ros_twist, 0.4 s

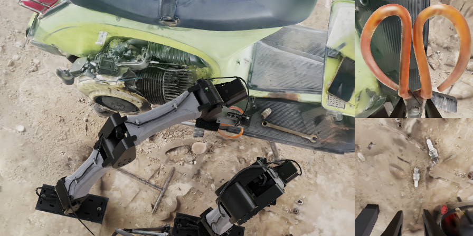R 147 -342 136, 0 0 -100, 9 -100 0, 28. L 318 -152 327, 19 -6 -98, -98 3 -19, 26. Camera -155 -150 1559, 34 7 -94, 21 -98 0

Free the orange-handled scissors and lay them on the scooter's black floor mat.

right_twist: {linear: {x: 0.000, y: 0.000, z: 0.000}, angular: {x: 0.00, y: 0.00, z: 0.00}}
right_gripper: {position: 0.028}
left_twist: {linear: {x: 0.024, y: 0.004, z: -0.044}, angular: {x: 0.01, y: 0.01, z: 0.00}}
left_gripper: {position: 0.000}
